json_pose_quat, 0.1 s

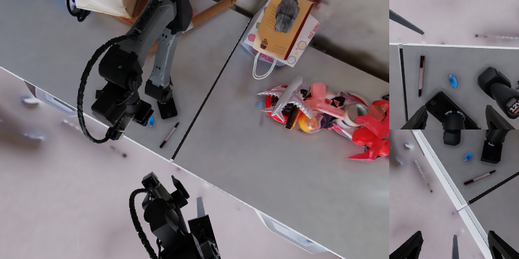R -72 -38 178, -17 62 -77, 97 26 0, 81. L -103 201 166, -18 -18 -97, -73 68 1, 69. Camera 47 3 812, 5 16 -99, 96 -28 0
{"right": {"position": [-0.072, -0.038, 0.178], "rotation": [0.271, -0.573, -0.745, -0.207], "gripper": 0.081}, "left": {"position": [-0.103, 0.201, 0.166], "rotation": [0.120, 0.396, -0.909, 0.049], "gripper": 0.069}}

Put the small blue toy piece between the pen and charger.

{"right": {"position": [-0.072, -0.038, 0.179], "gripper": 0.082}, "left": {"position": [-0.104, 0.200, 0.169], "rotation": [0.123, 0.396, -0.909, 0.050], "gripper": 0.070}}
